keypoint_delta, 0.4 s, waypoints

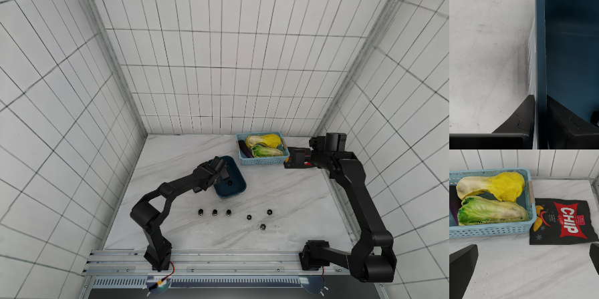R 371 588 494, 0 64 77, 100 -1 1, 86. L -46 809 494, 3 86 51, 91 -23 34, 4. Camera 880, 2 75 66, 100 -2 0

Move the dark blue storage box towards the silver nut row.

R500500500 L499512500496501499504498502
